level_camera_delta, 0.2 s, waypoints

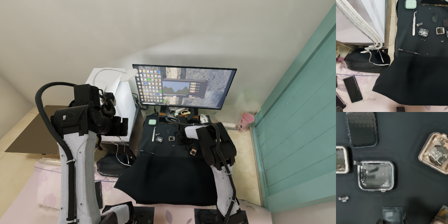R 89 871 460, 0 96 27, 100 0 3, 17. L -212 487 320, 2 87 49, 100 0 -3, 92. Camera 930, -1 78 63, 100 1 0

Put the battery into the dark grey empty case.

R497502507500500500496 L500500500
